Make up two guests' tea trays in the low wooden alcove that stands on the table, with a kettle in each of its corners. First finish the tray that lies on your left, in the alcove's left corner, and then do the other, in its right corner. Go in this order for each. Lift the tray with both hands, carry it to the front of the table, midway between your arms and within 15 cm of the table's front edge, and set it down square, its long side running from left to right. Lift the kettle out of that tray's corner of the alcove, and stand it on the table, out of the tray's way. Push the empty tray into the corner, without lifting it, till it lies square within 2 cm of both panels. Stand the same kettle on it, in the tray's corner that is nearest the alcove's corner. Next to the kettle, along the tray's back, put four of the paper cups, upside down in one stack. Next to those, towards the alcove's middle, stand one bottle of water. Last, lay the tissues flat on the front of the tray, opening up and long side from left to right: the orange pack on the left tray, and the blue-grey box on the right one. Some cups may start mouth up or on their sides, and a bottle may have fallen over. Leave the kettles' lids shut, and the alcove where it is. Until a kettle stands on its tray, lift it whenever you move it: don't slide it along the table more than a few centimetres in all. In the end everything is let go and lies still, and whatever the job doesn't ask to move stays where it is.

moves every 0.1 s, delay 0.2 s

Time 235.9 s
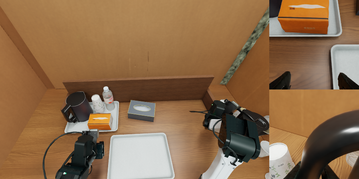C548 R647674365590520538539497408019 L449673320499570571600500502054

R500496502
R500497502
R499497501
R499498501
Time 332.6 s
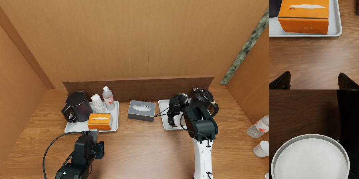C548 R586688400563516576577498437060 L449673320499570571600500502054

R500498500500500500490
R500497501500500500526
R500497501500500500526
R499497501500500500517
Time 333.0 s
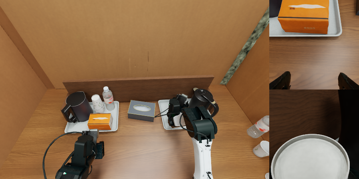C548 R586689400563517576577497437064 L449673320499570571600500502054

R499497501
R500497501
R500497501
R500497501
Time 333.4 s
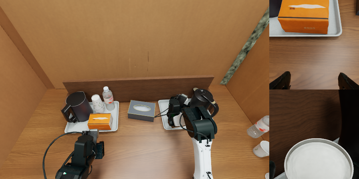C548 R586689400563517576578497437085 L449673320499570571600500502054

R500496501
R500496501
R500495501
R500495501
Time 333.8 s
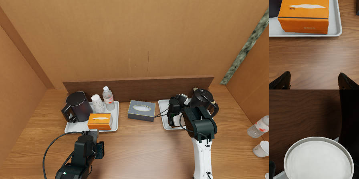C548 R586690400563517576578497437085 L449673320499570571600500502054

R500495501
R500495501
R500495501
R500495501
R500495501
R500495501
R500496501
R500496501
R492489491503500501500
R483483480504499501500
R483486479503499501500
R482493475
R483500469
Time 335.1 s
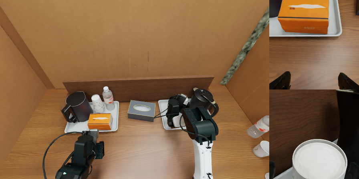C548 R581684397561515578579498438085 L449673320499570571600500502054

R490503465500500502500
R498500465500499503500
R516501467
R527502469499500502500
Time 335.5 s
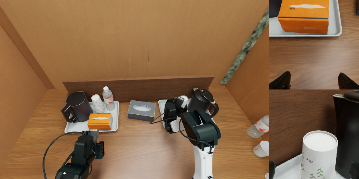C548 R577683387560516578580497440085 L449673320499570571600500502054

R526505477
R527507477498497502500
R526506475498495502500
R528507472497494502500
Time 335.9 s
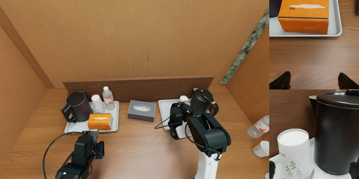C548 R583682379561516577578499438085 L449673320499570571600500502054

R529506473497493502500
R527507474496492502500
R525508474496491501500
R522508474497491501500
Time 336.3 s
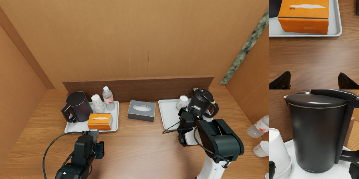C548 R594681370560518578579500439085 L449673320499570571600500502054

R521509473497491501500
R520509472496491501500
R520509472496491501500
R518508471497491501500
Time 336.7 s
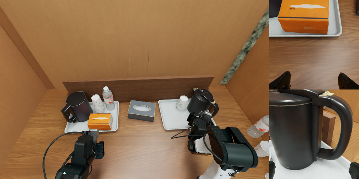C548 R605681360558520579581501441085 L449673320499570571600500502054

R516509471497491501500
R514510470497491501500
R513509471498491501500
R511509472498491501500
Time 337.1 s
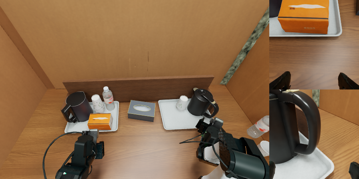C548 R616682348556522580581500442085 L449673320499570571600500502054

R509510472497491502500
R507509473498491501500
R505510474498491501500
R504512474497492502500
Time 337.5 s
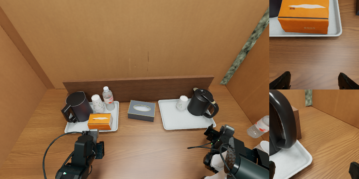C548 R624682337556522580582501443085 L449673320499570571600500502054

R503510474498492502500
R503510474498492502500
R501514474497492503500
R501515475497492503500
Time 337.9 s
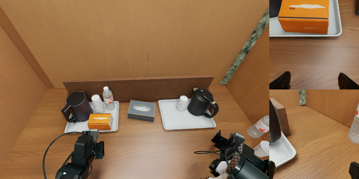C548 R630683327556522580582500442085 L449673320499570571600500502054

R501513476498492503500
R504511477499492502500
R507509478500492502500
R509509477500493502500
